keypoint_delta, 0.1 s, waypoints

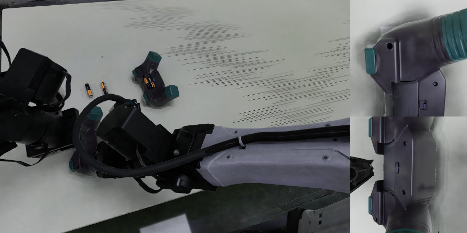R -78 501 178, -59 77 24, 80 53 26, 37. L -140 496 217, 24 93 28, 91 -32 25, 5. Camera 562, 12 86 50, 99 -14 0

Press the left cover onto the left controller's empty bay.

R499499501506507500496499496 L496484496502498506490502502
